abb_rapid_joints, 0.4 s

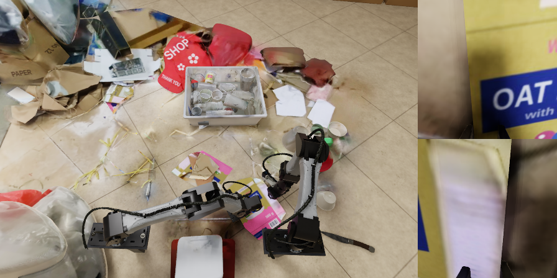R joints -11 165 65 4 -10 -44, 270 -334 16, -6 18 -98, 53 -83 -19, 26. L joints -72 181 122 -22 -5 -99, 172 -160 16, 13 -12 -98, 46 -87 17, 22. Camera -140 -12 1217, 53 1 -85, 3 -100 0
T_ROB_R: MoveAbsJ [-11.1,164.9,65.3,3.8,-9.8,-43.7], vmax, fine, tool0;
T_ROB_R: g_MoveTo 25.9;
T_ROB_L: MoveAbsJ [-71.7,180.8,122.2,-22.2,-4.7,-99.1], vmax, fine, tool0;
T_ROB_L: g_MoveTo 21.7;

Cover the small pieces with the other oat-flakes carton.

T_ROB_R: MoveAbsJ [-10.1,165.2,64.3,5.1,-10.2,-42.7], vmax, fine, tool0;
T_ROB_R: g_MoveTo 26.4;
T_ROB_L: MoveAbsJ [-71.4,181.5,124.4,-22.3,-4.7,-98.9], vmax, fine, tool0;
T_ROB_L: g_MoveTo 22.5;
